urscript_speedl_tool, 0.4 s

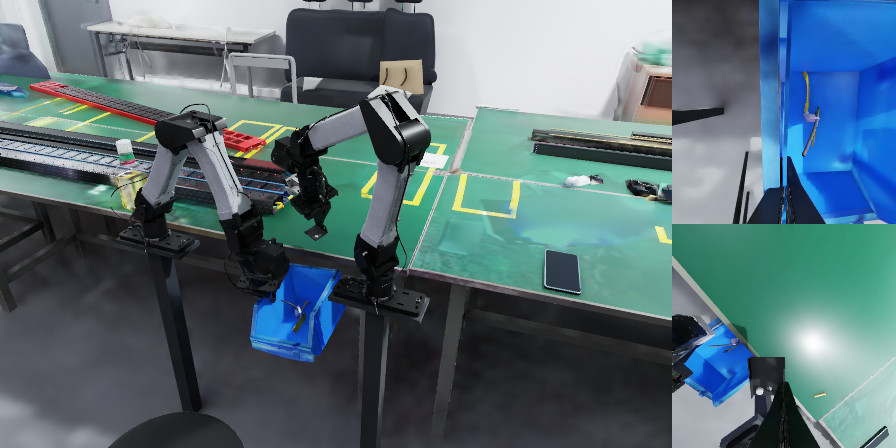R -43 607 1076, 12 95 29, 77 -27 58, 2. L -163 781 989, 23 93 28, 93 -13 -35, 3. Camera 689, 0 50 87, 100 0 0

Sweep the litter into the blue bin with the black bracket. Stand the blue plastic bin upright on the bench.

speedl(in_tool([0.001, 0.001, 0.000, 0.00, 0.00, 0.00]), a=5) # right
rq_move(255) # right
speedl(in_tool([0.000, 0.000, 0.000, 0.00, 0.00, 0.00]), a=5) # left
rq_move(255) # left
